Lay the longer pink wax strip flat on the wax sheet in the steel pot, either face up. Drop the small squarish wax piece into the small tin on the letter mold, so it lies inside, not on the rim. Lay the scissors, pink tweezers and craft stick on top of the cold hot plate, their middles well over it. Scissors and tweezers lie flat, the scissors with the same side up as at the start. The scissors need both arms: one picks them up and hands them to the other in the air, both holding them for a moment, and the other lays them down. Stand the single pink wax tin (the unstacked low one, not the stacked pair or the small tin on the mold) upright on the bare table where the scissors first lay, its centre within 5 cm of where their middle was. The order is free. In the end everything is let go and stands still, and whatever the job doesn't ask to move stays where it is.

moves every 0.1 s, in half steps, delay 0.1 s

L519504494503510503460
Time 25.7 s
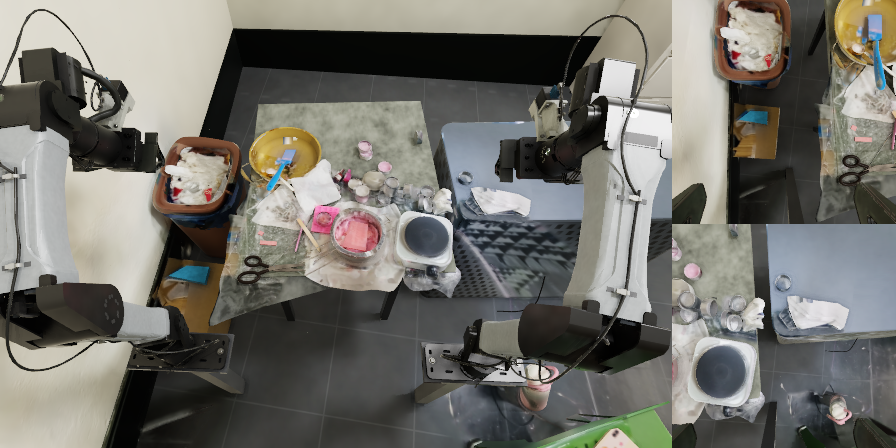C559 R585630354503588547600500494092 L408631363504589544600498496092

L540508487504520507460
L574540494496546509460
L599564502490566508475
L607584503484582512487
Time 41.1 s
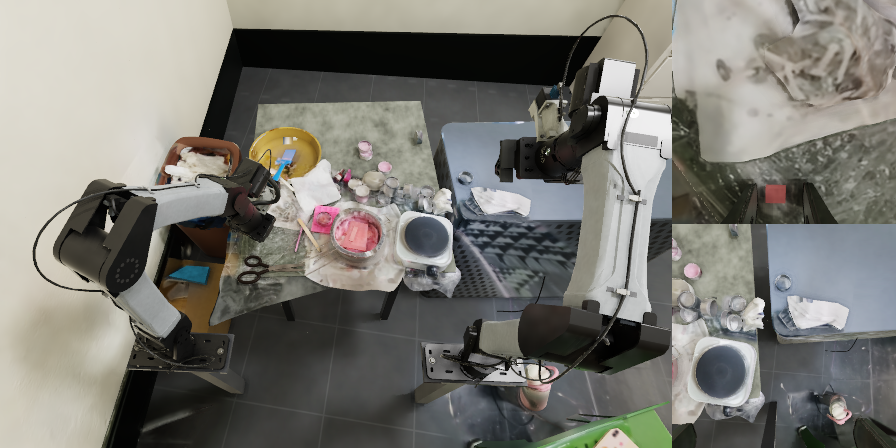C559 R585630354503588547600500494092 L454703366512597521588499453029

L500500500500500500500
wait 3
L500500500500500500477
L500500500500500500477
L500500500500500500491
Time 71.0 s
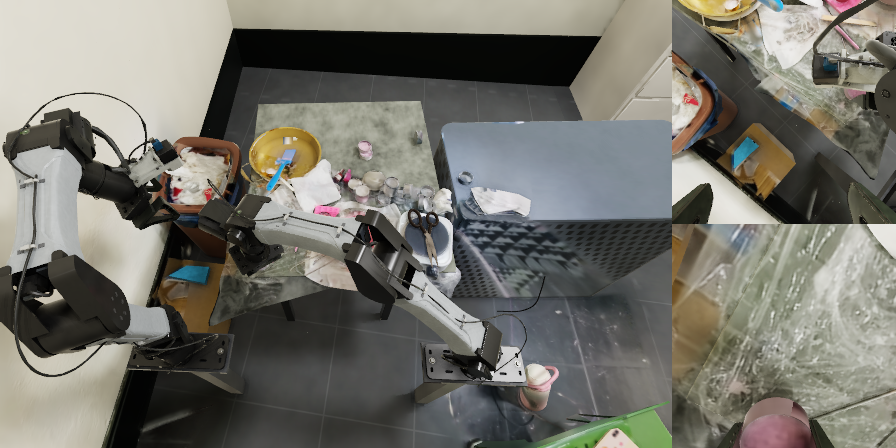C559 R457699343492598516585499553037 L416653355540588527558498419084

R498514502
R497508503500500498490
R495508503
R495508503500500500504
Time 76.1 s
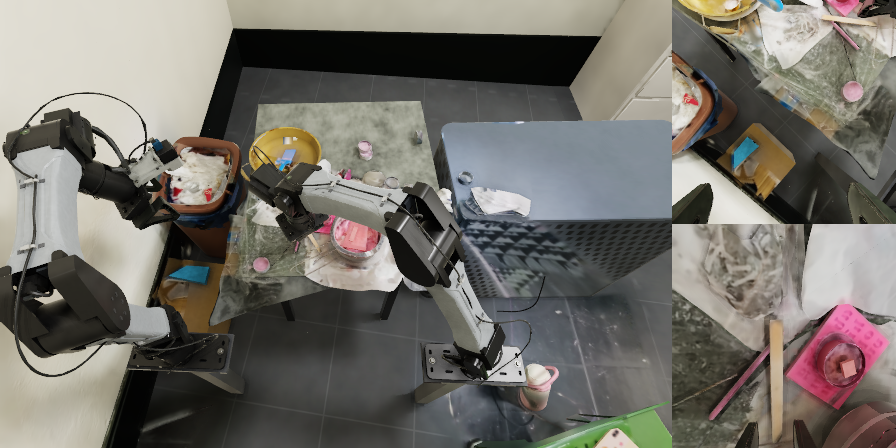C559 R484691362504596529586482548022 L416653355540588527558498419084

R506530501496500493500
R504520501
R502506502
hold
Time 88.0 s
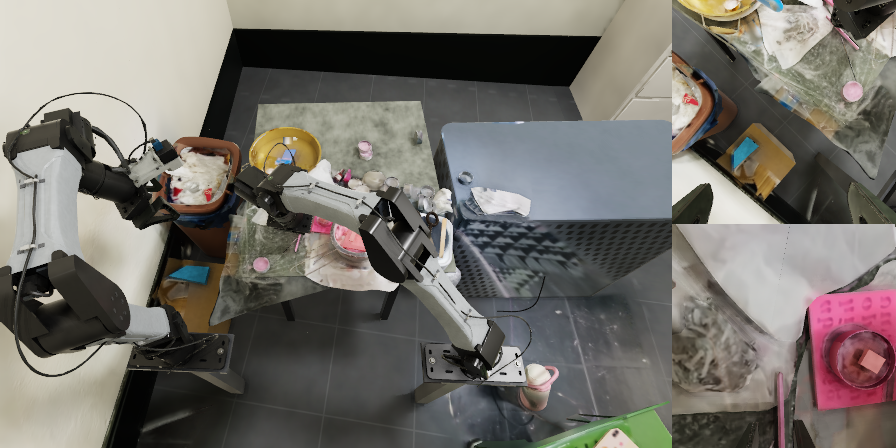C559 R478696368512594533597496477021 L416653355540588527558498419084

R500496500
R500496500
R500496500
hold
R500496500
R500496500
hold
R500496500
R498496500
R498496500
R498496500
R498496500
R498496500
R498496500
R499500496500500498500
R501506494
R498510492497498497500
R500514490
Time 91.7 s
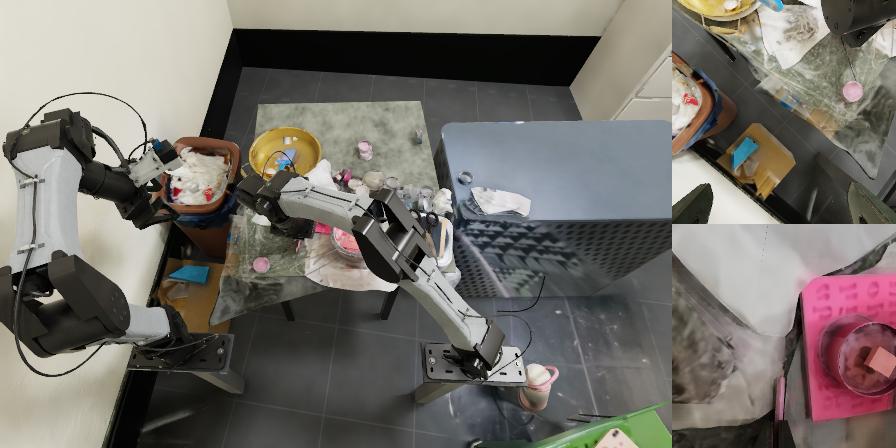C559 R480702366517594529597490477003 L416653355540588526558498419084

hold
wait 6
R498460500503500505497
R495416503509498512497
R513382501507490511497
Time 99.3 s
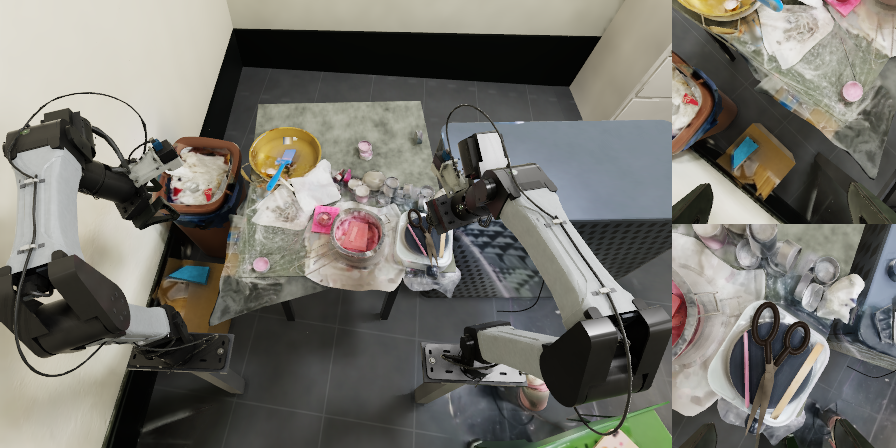C559 R558665352489592536594498534069 L416653355540588526558498419084

R500516492494498499500
R499508496
hold
hold
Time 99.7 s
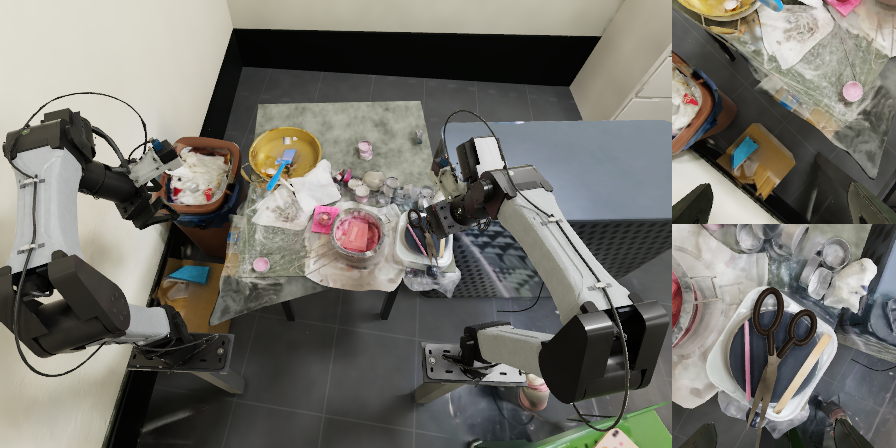C559 R558668350489594533594499534069 L416653355540588526558498419084

hold
hold
hold
hold
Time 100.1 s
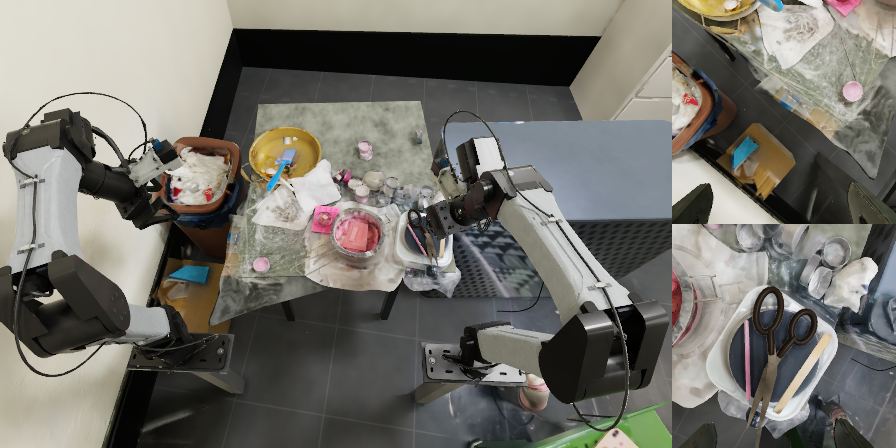C559 R558668350489594533594499534069 L416653355540588526558498419084

hold
hold
hold
hold
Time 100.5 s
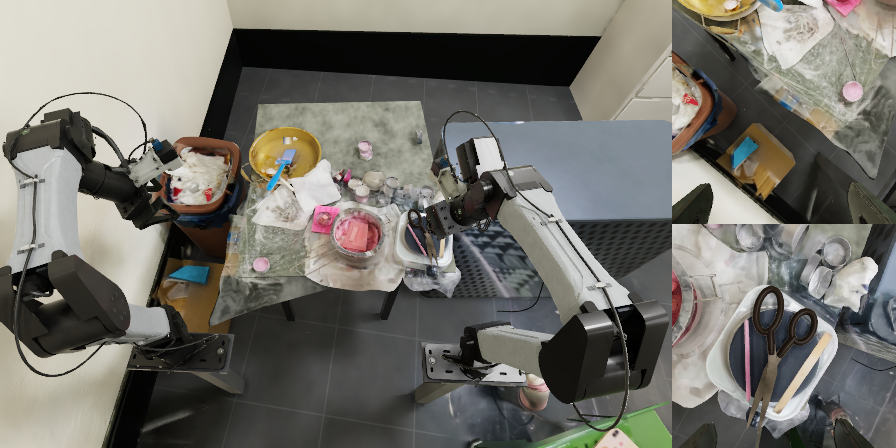C559 R558668350489594533594499534069 L416653355540588526558498419084

hold
hold
hold
hold
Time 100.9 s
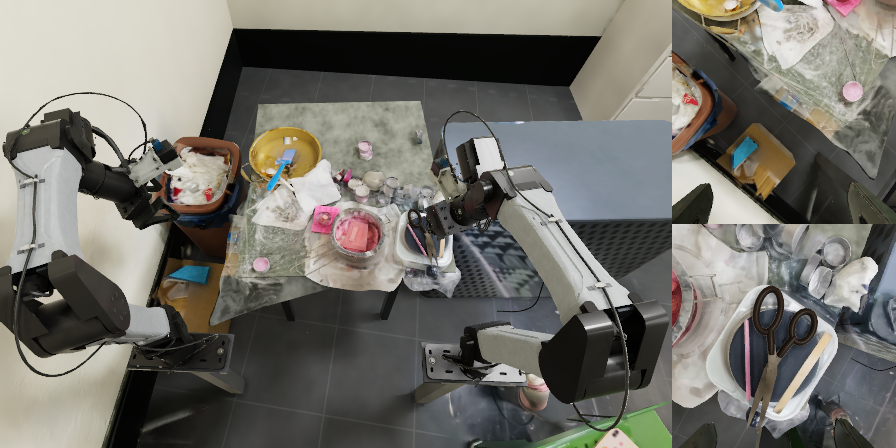C559 R558668350489594533594499534069 L416653355540588526558498419084

done
